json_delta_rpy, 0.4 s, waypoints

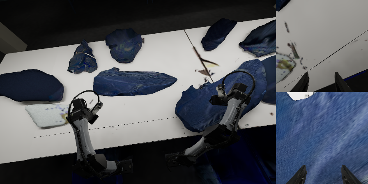R 347 -550 179, 28 -10 -95, -26 -97 3, 59. L 358 354 201, 23 9 -97, -67 -71 -22, 46. Camera 119 14 967, 45 -1 -89, -13 -99 -6

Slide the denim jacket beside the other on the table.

{"right": {"position": {"x": 6.5, "y": 3.4, "z": -50.2}, "rotation": {"roll": -1.9, "pitch": 9.6, "yaw": -1.2}}, "left": {"position": {"x": 0.0, "y": 0.0, "z": 0.1}, "grip": 0.51}}
